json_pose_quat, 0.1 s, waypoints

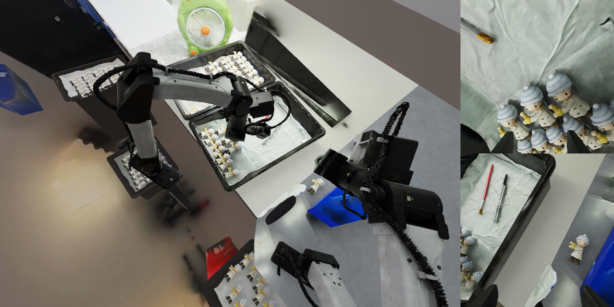R 237 -207 226, 51 30 -81, 10 -95 -29, 70. L 260 103 90, 13 10 -99, -92 -37 -15, 44. Camera -84 -90 721, 38 24 -90, 54 -84 0
{"right": {"position": [0.237, -0.207, 0.226], "rotation": [0.155, -0.951, -0.011, -0.268], "gripper": 0.070}, "left": {"position": [0.260, 0.103, 0.090], "rotation": [0.075, -0.827, 0.556, -0.026], "gripper": 0.044}}

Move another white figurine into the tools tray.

{"right": {"position": [0.236, -0.207, 0.226], "rotation": [0.152, -0.951, -0.011, -0.271]}, "left": {"position": [0.252, 0.084, 0.095], "rotation": [0.077, -0.830, 0.550, -0.052], "gripper": 0.046}}
